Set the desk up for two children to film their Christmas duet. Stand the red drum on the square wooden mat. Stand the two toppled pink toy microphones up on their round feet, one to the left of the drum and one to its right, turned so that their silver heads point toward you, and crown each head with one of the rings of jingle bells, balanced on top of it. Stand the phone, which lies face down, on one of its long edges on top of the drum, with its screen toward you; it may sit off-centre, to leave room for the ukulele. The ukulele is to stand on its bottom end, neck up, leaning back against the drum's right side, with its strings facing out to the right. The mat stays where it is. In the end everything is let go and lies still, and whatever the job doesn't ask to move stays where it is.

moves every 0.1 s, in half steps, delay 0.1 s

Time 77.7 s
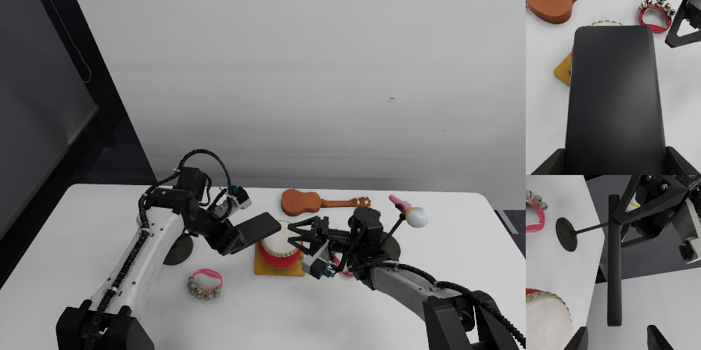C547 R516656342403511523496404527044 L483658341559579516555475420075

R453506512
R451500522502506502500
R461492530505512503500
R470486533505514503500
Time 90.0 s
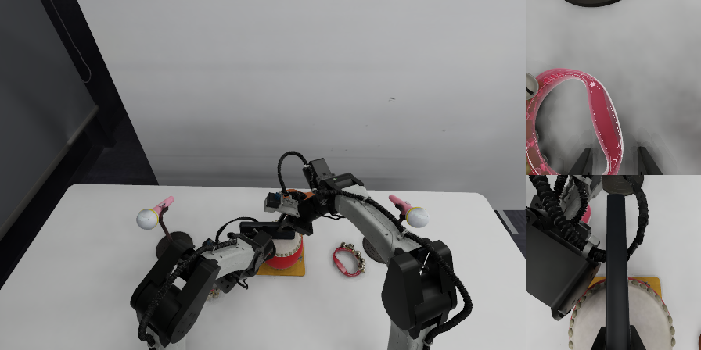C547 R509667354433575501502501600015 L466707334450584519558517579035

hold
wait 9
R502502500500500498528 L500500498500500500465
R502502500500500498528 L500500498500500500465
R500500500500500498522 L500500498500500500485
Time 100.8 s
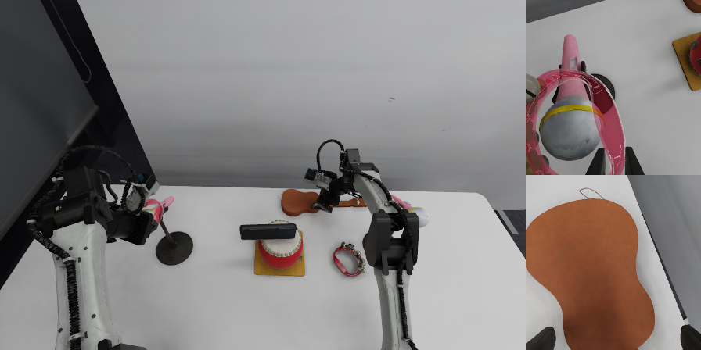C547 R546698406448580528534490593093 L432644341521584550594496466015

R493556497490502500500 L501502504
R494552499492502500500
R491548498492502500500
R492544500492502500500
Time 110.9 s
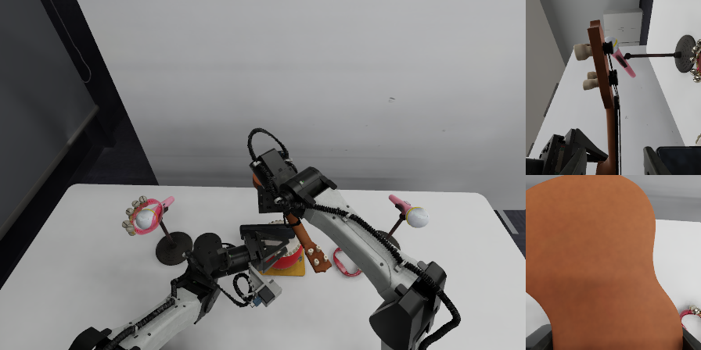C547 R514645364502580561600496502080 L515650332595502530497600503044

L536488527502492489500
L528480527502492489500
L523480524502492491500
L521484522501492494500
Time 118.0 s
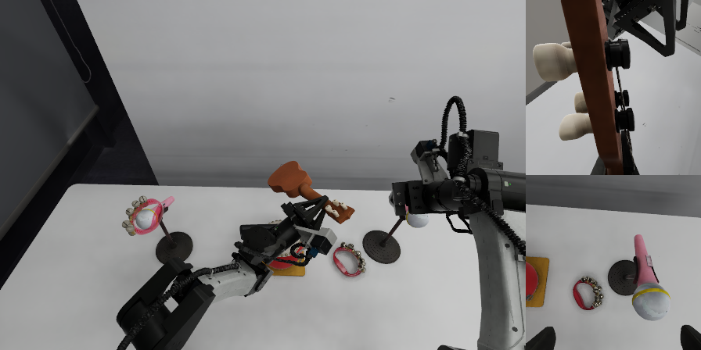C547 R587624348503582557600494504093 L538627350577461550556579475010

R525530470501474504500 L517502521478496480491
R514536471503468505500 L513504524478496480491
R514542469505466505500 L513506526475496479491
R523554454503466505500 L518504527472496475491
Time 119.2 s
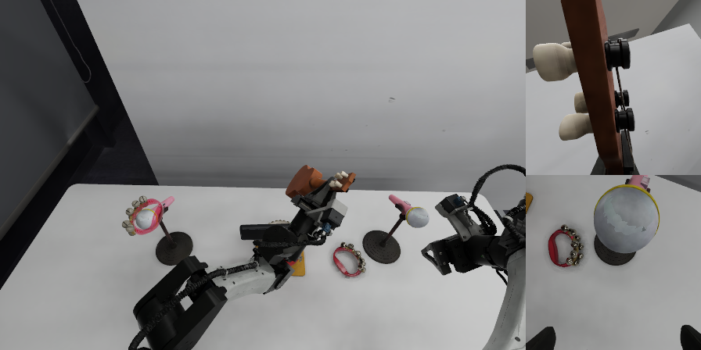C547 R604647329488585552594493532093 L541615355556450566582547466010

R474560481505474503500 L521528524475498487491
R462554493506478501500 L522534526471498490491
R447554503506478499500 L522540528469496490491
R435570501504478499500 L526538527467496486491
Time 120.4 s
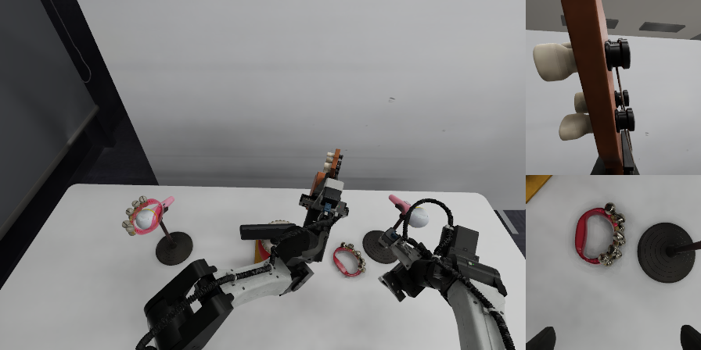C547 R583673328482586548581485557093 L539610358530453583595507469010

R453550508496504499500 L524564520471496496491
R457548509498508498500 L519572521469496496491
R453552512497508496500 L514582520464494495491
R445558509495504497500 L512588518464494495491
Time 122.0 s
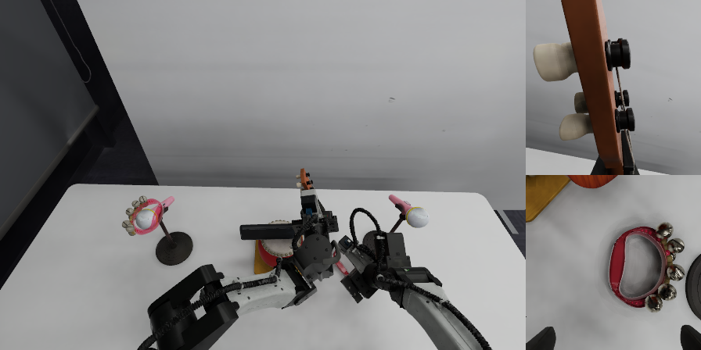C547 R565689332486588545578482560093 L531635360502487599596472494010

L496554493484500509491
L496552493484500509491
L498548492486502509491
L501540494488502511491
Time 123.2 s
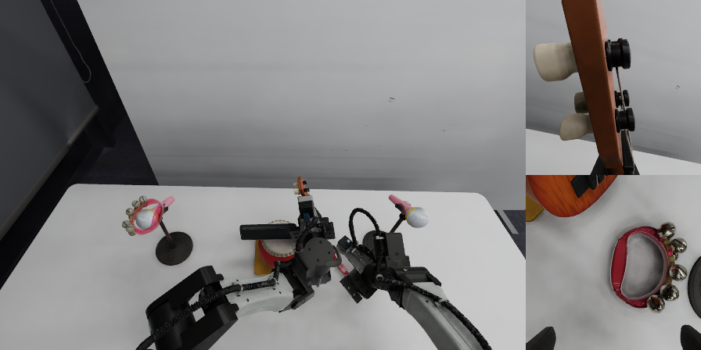C547 R565689332486589544578482560093 L529642359501494600596474498010

hold
hold
hold
R500508502500500500460 L492510502502500498491
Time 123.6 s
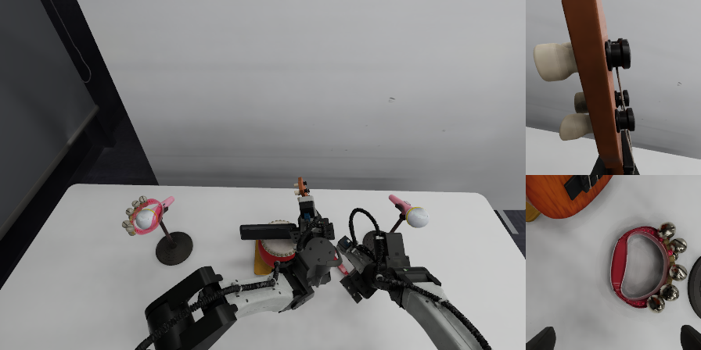C547 R565689332486589544578482560093 L529643359501496600597475498010

R499516506500500500460 L482520502501498496491
R498526513500500500460 L480528502501496496491
R497530525504500501479 L482522504504496491491
R497534535508500500488 L491516504506498489491
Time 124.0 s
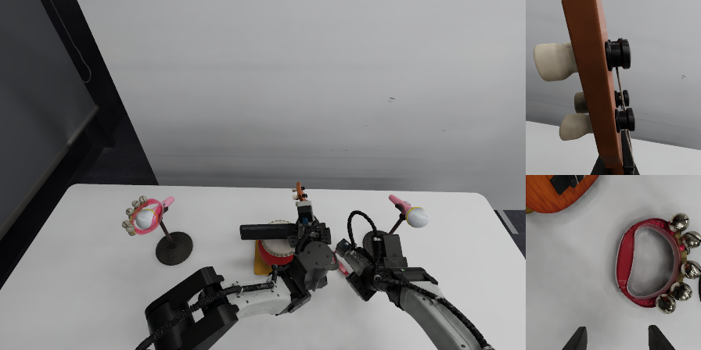C547 R565693331486590541578485561041 L528648358501498600598478498010

R496534542510500500500 L493520506506498489491
R495518538510500500500 L495518507504498491491
R496512540513500502500 L498516509503498493491
R496510540513500502500 L500516510503498495491
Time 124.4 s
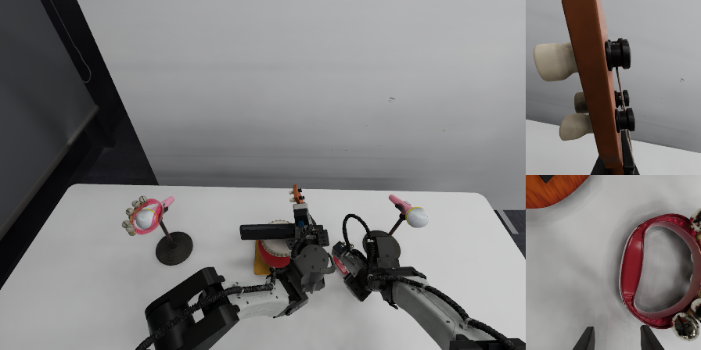C547 R564700333486591539577485562034 L527648357501496600597475498010

R497514535511500502500 L500518510
R496514529509500502500 L500518510
R496508529511502502500 L500520510
R493508528511502502500 L500520510
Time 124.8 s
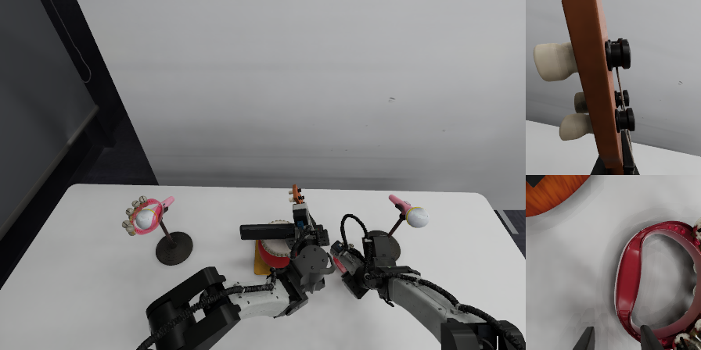C547 R564703336486590540577485562034 L527648358501495600596473498010

R495506526508502500500 L498512509
R497508525508502500500 L497504507
R499508527508502500500 L497500505
R499504525509504502500
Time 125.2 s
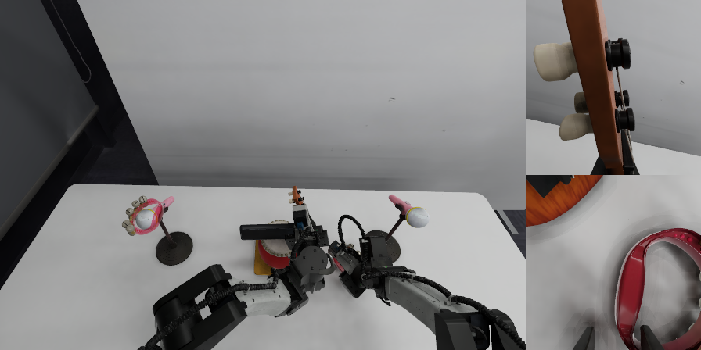C547 R563706337485590541577484562034 L527650358500495600596472498010

R500500520507504503500
R499496515507502503500
R498498513
R498498513
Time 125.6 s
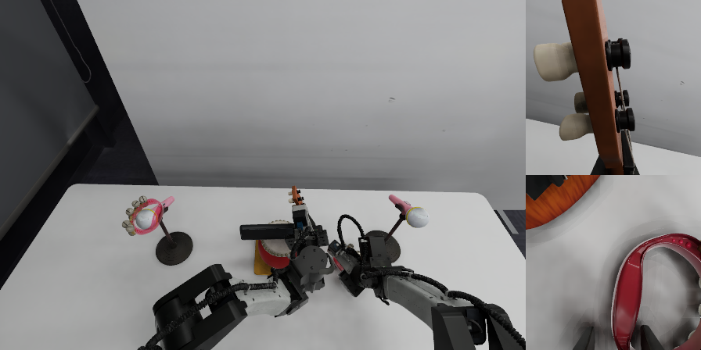C547 R563706338485589542577483562034 L527650359500495600596472498010

R500498512
R500498510
R499498506
R499498504
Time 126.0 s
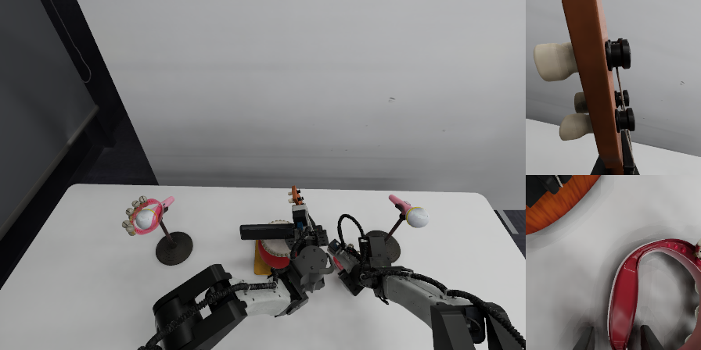C547 R563706339485589544577482561034 L527650359500495600596472498010

hold
hold
hold
R498500498498500500466 L500500500500500500540
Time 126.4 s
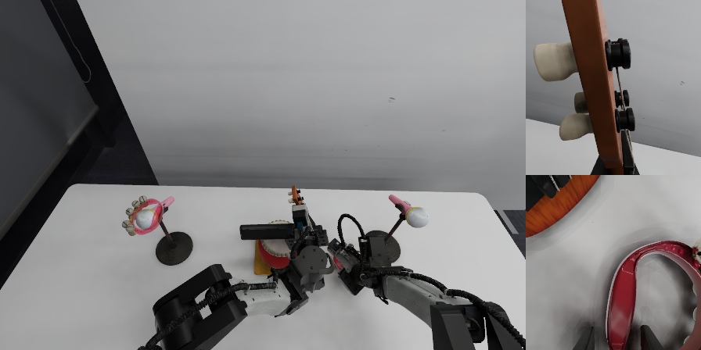C547 R563706340485588544577482561034 L527650359500495600596472498010

R498498500500500500466 L500500500500500500540
R498500498498500500483 L500500500500500500540
R500500498498500500484 L500502500498500500517
R500500498498500500484 L500502500498500500511
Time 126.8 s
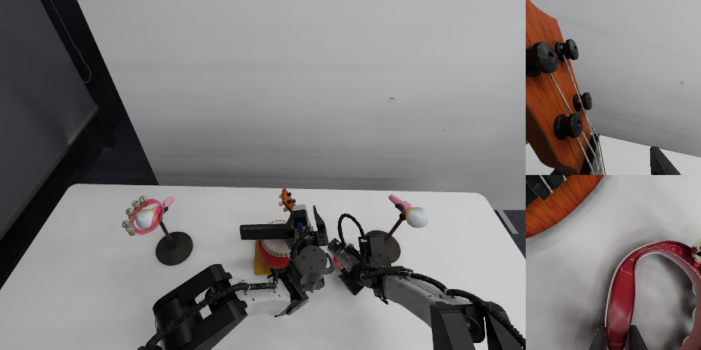C547 R563706340485588545577482561017 L527650359500495600596472498058

hold
hold
hold
hold
L500502482
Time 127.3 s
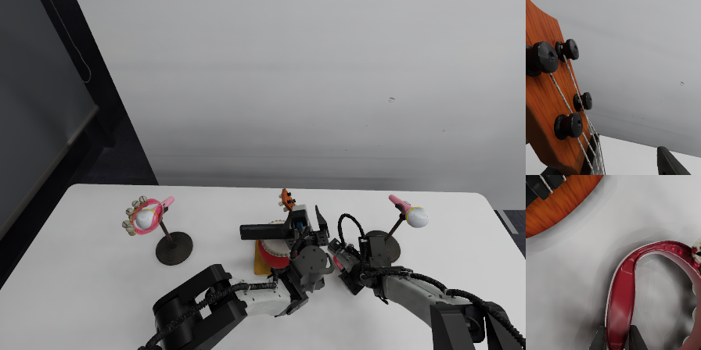C547 R563706340485588545577482561017 L527650359500495600596472498064

L501504463
R500474498 L500504441
R500450498 L498504421
R498422498502502500490 L487490417500500500500
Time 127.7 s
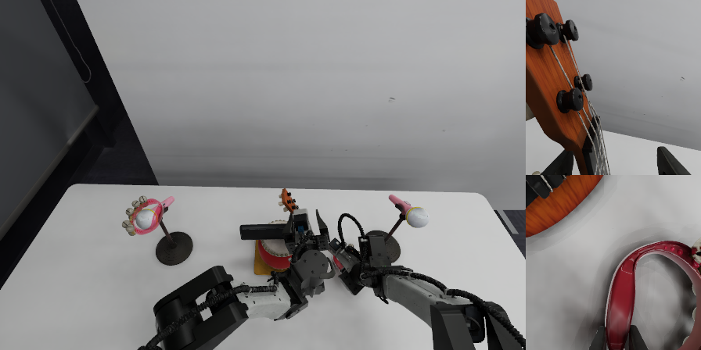C547 R563706339486589543577483561017 L528653355502497600597474498064

R496398503508502498490 L474476424500498498500
R496400503507502496490 L465472440500498498500
R498402498507504494490 L456472462493502506500
R499408494504508491490 L447484478487506515500
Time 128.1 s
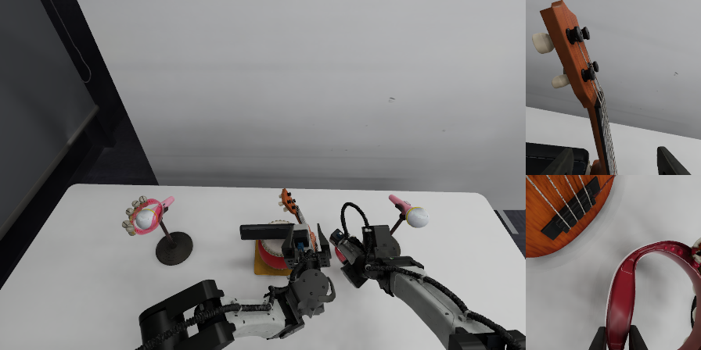C547 R562693340485588545578483560017 L526651345504497600597474495064

R502402491506510489490 L441490490480510520500
R507420494506510491490 L456500495484510520500
R509418494508510490490 L459510500480512522500
R511416494508512488490 L459522500477516527500
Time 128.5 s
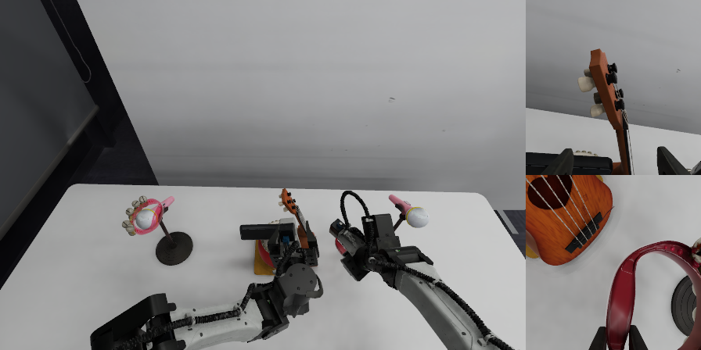C547 R560681340486588546579482559017 L518645344507503600597478494064

R507400496510512488490 L451518502475518530500
R508412500512510489490 L459510498480514522500
R516412499512514489490 L462512495480516522500
R519412494508516488490 L463516497479518525500
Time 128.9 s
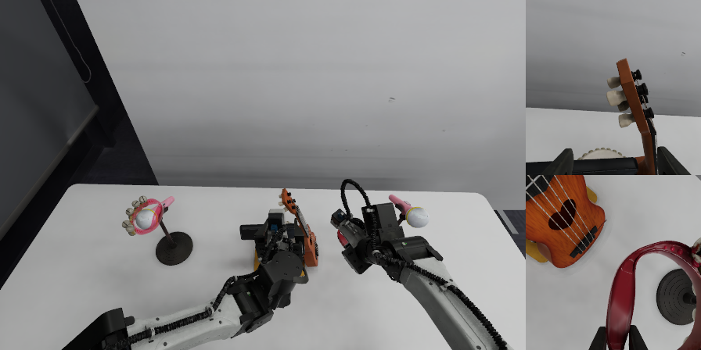C547 R559669340490587548580479556017 L511645345512512599599487490064

R520396498510516490490 L451506500477520525500
R518412500513514491490 L461498498484516520500
R524422499509516492490 L466492495484518520500
R530424498505518493490 L469488498482520522500
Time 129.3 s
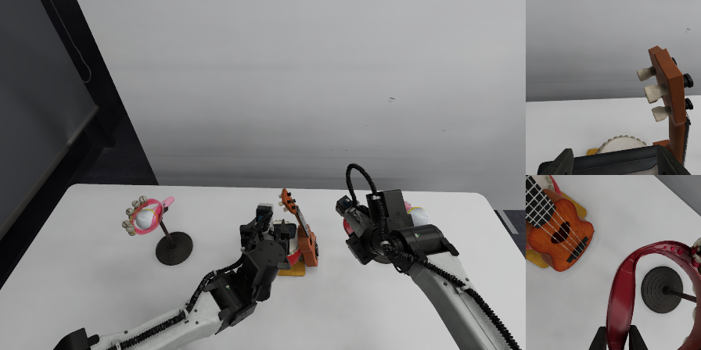C547 R560656341494586551583476550017 L503647346516524596599494485064

R534404505507520493490 L457478501482520522500
R530424506507518494490 L469474498487518517500
R538434505505520495490 L478478492491518516500
R548436505501524496490 L484486491491518516500
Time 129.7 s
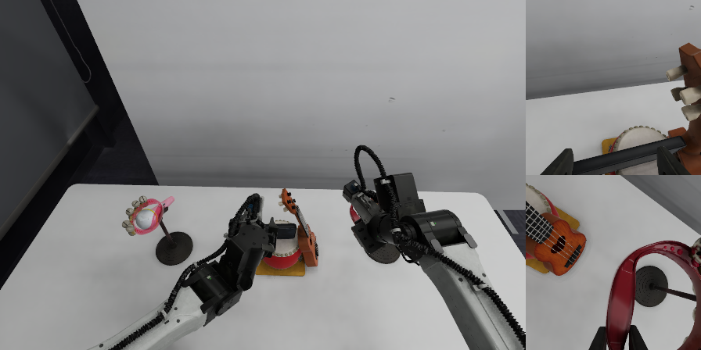C547 R561644342496584554586475545017 L497645348519534592598500480064

R556418513504526497490 L476482495491516516500
R545430511505522497490 L481474496496514511500
R548434505504522499490 L493470493501510506500
R549438502502522502490 L500474492505508503500
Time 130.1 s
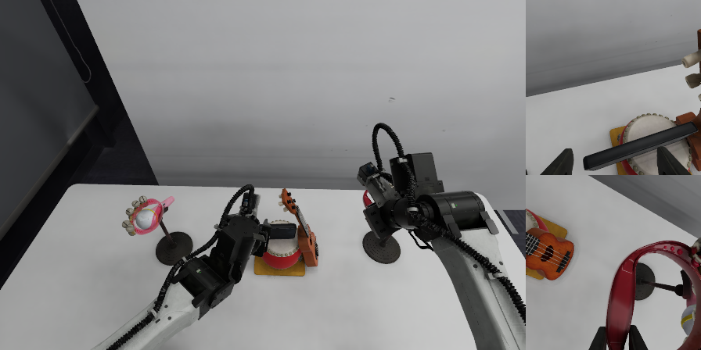C547 R566633344500584555590477536017 L493646348521542588597505474064

R559424510503526504490 L503474493504506501500
R544440505502520502490 L501470496508504500500
R554470493498518511490 L502468498508504498500
R567500478491516518490 L500470500508502498500
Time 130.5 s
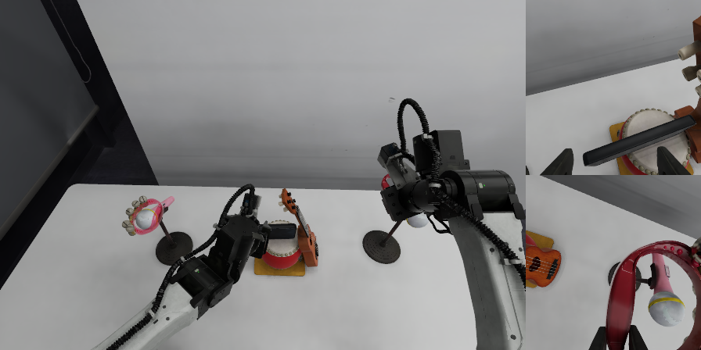C547 R574623347504583556594478525017 L493646347523544587596506472064

R575506479490516522490 L502476500506502499500
R557516488494506522490 L500488500
R532526496496496519490
R522532498497490515490
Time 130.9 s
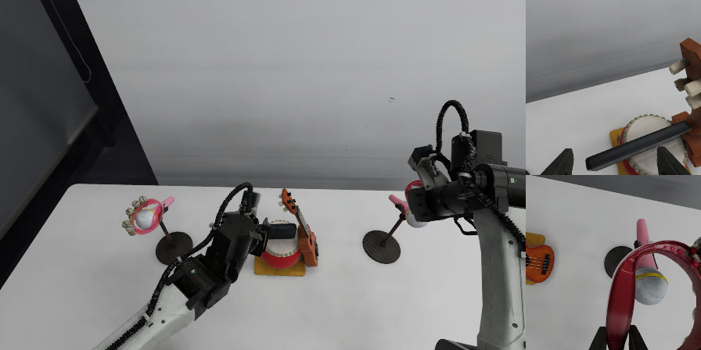C547 R587625344502587550599491512017 L493643347524541588595506471064

R518536498497490513490
R515530503498490509490
R509524513501490506490
R504520518502490502490
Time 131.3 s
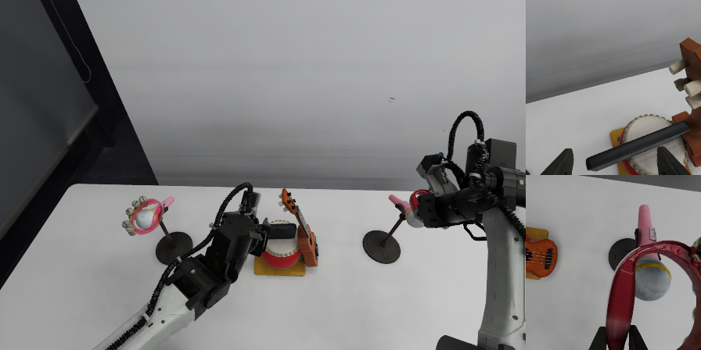C547 R591631342495589546599499511017 L493643347524541588595507471064

R502518522504490499490
R505514525506492499490
R508512529506492499490
R508512529508494498490
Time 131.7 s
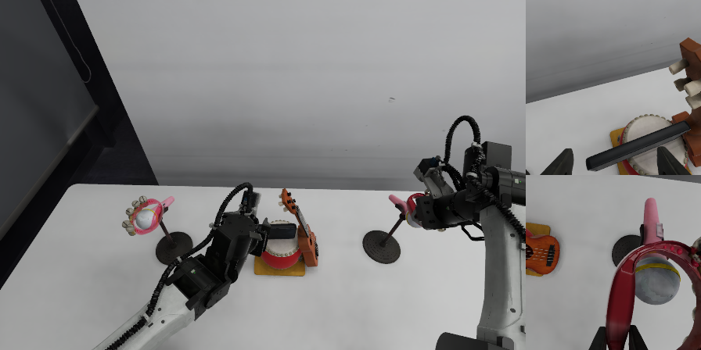C547 R590634343493590543599502512017 L493643347524541588595507471064

R510510527507494496490
R509504523509494496490
R508498521509494496490
R508498519509494496490
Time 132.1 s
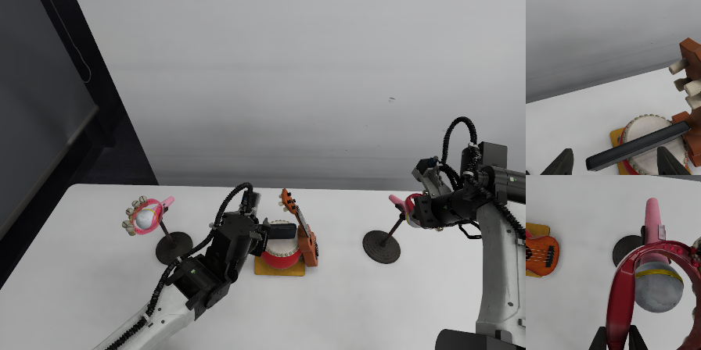C547 R591635344492590543599503513017 L493643347524541588595507471064

R508500517509494496490
R508498517509494496490
R505498515507494496490
R502494510505496497490
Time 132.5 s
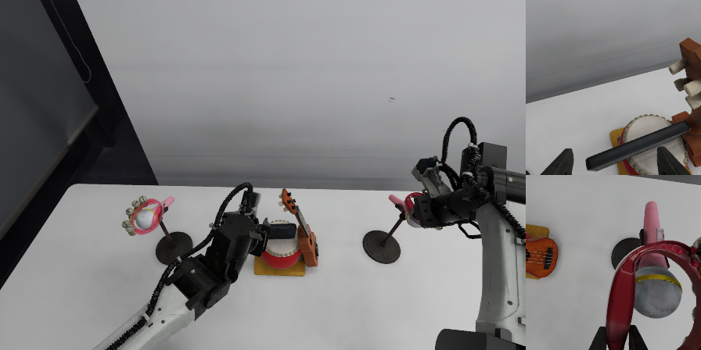C547 R591636345492589544599502514017 L493643347524541588595507471064

R501496506
hold
hold
hold
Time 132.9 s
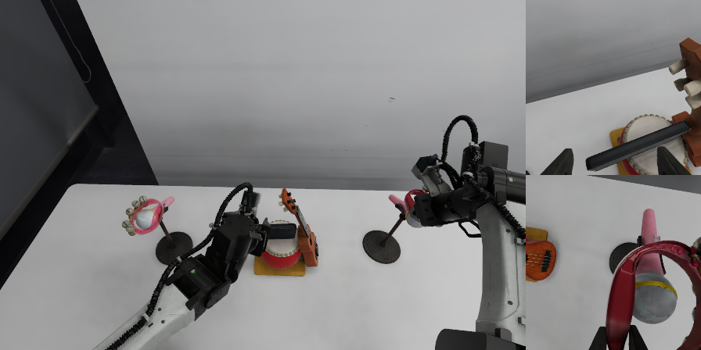C547 R592635346492589546599501515017 L493643347524541588595507471064

hold
R502512498502500500490
R504522497502498500490
R503524495
R503510495508498498490
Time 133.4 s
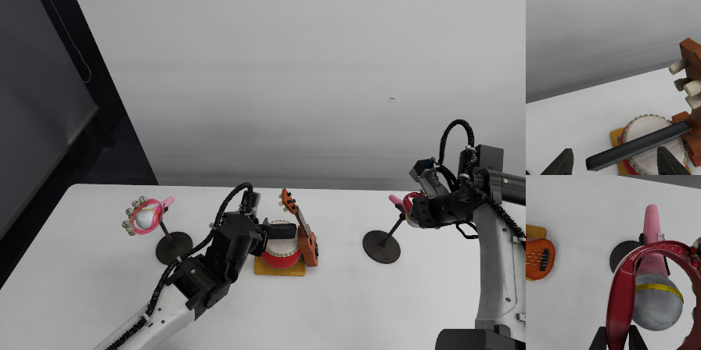C547 R592639346491590544599502516017 L493643347524541588595507471064

R501498496512498498490
R499496494512498498490
R499492494509498496490
R499494494507500496490
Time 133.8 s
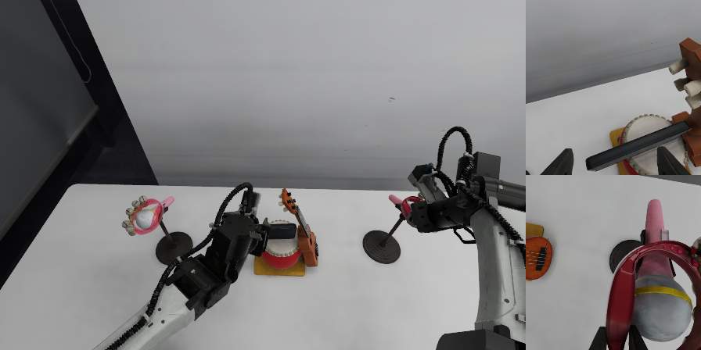C547 R592642346490589545599502517017 L493643347524541588595506471064

R501500494505500497490
R500502492
R500500492
R500500492
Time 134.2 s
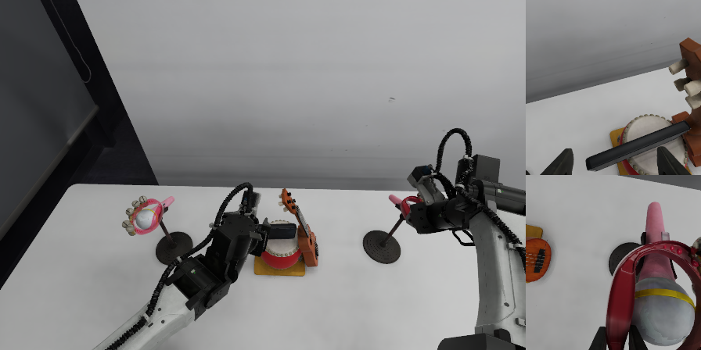C547 R592643347491588547598501517017 L493643347524541588595506471064

R500500492
R500500492
R498500490
R498500490
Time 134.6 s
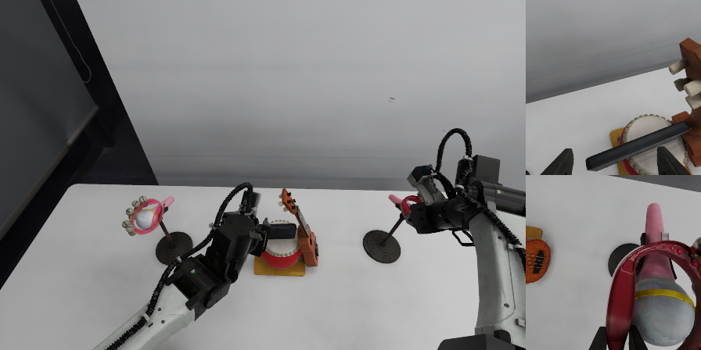C547 R592643347491588547598501518017 L493643347524541588595506471064

R500500490
R498500490
R498500492
R500500492
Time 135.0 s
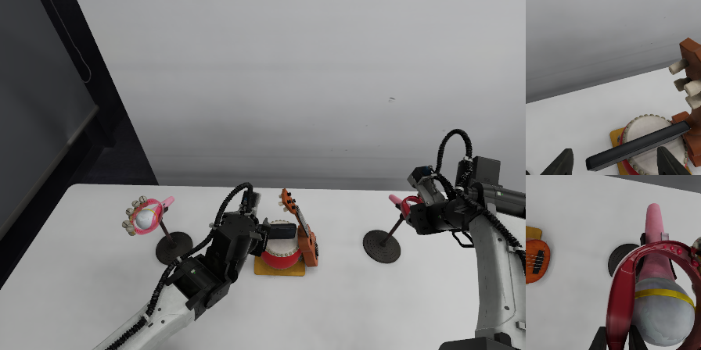C547 R592643347491587548598500518017 L493643347524541588595506471064

R501500494
R501500494
R499500494
R499500494
R499500496
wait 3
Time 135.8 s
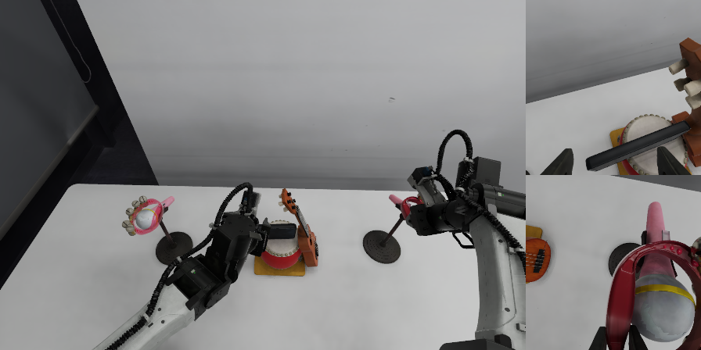C547 R592643346491587548598501517017 L493643347524541588595506471064

hold
hold
R502500500500500500514
R502500500500500500508
R500500500500500500506
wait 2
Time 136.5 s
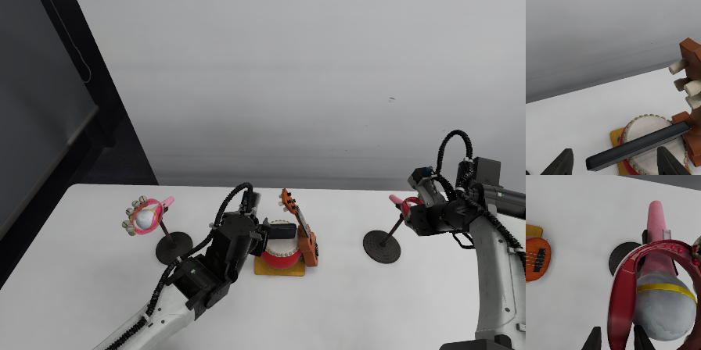C547 R592643346491588547598501517025 L493643347524541588595506471064

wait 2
R502484491
R505468483
R505450474
R505436473
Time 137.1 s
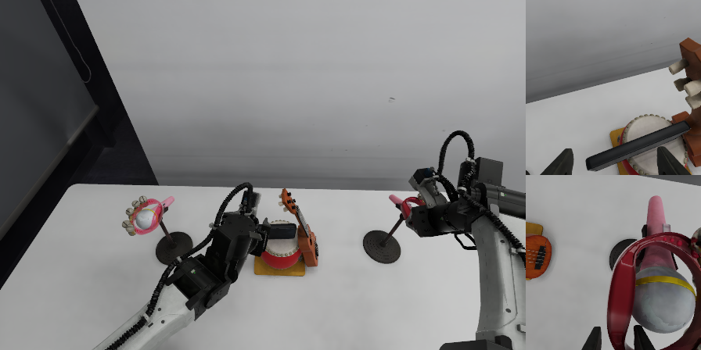C547 R593642344491588547599501516025 L493643347524541588595506471064

R494436458505498497500
R483440446509496494500
R468458441514494489500
R465468448520494486500
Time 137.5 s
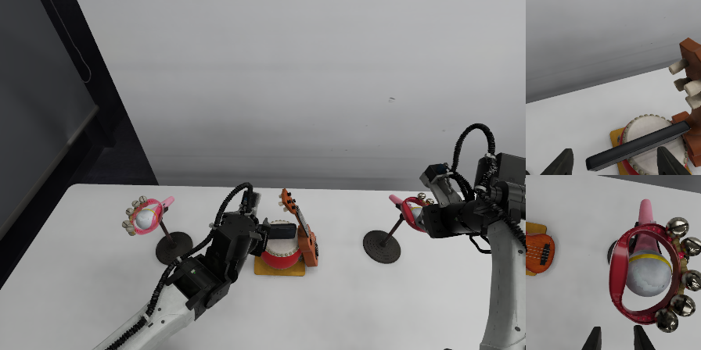C547 R592633338494586550599498515025 L493643347524541588595506471064

R467490460518496486500
R478500482516498487500
R490500502516500489500
R497496513516502491500
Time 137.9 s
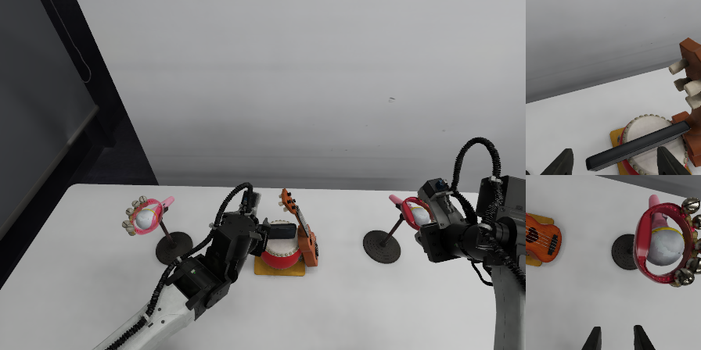C547 R586630327498583555598491518025 L493643347524541588595506471064

R497490515517502492500
R497488515517502492500
R497488513517502492500
R494490511517502492500
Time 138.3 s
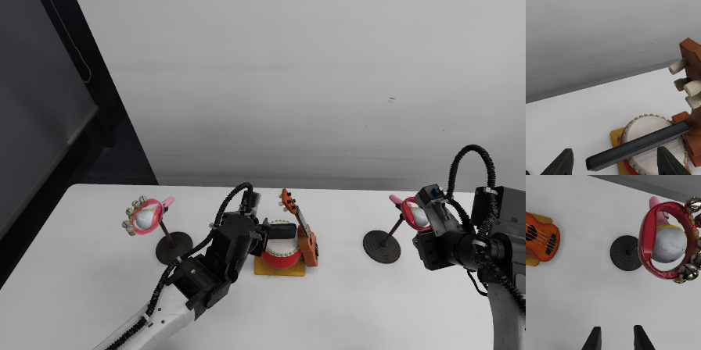C547 R585631325500581559597487518025 L493643347524541588595506471064

R497490513515504495500
R500488518513504495500
R505488524512504498500
R506490527510504498500
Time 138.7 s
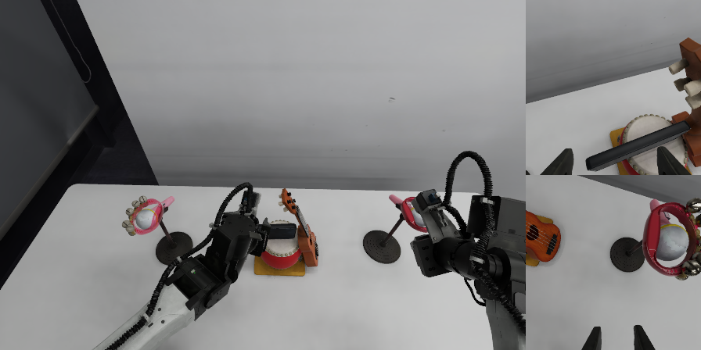C547 R583630324501579561597484518025 L493643347524541588595506471064

R505492525508504500500
R505492525508502500500
R504494522508502500500
R504496518
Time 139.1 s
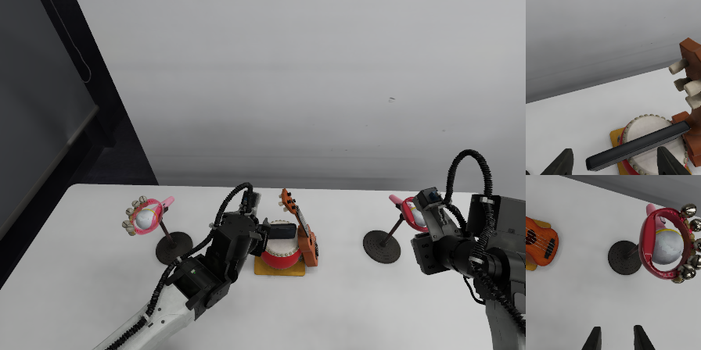C547 R583630325503577563597483517025 L493643347524541588595506471064

R502500512
R501498506
hold
hold
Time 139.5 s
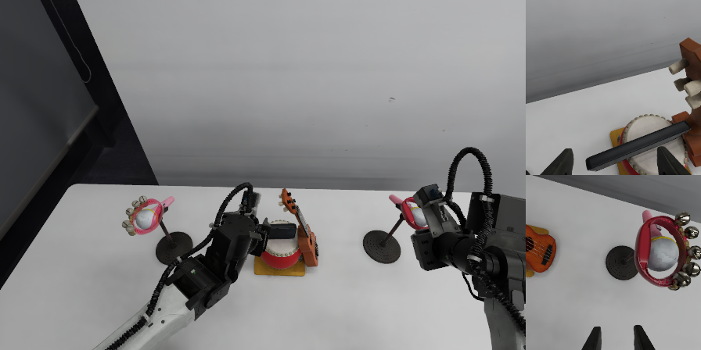C547 R584629327503576565597483516025 L493643347524541588595506471064

hold
hold
hold
hold
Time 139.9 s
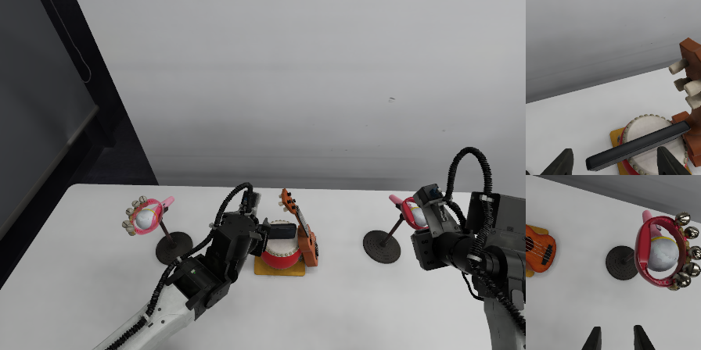C547 R584629327503576565597483516025 L493643347524541588595506471064

hold
hold
hold
hold
